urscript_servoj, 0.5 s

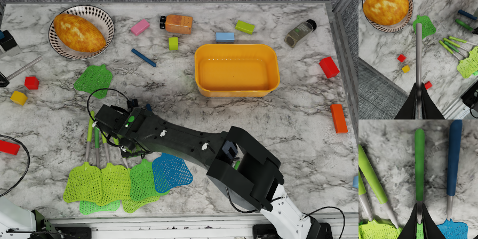R joints 59 130 99 -51 7 48, 251 86 14, 17 5 -98, 20 -98 -1, 8. L joints 24 108 105 -82 19 73, 362 402 193, 20 -26 -94, -77 -64 1, 8. Camera 6 -4 850, 36 -2 -93, -2 -100 2
servoj([1.0382, 2.2609, 1.7263, -0.8921, 0.1230, 0.8325]) # right
rq_move(232) # right
servoj([0.4128, 1.8921, 1.8380, -1.4323, 0.3260, 1.2750]) # left
rq_move(232) # left

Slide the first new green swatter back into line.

servoj([1.0397, 2.2558, 1.7232, -0.9109, 0.1271, 0.8342]) # right
rq_move(255) # right
rq_move(255) # left
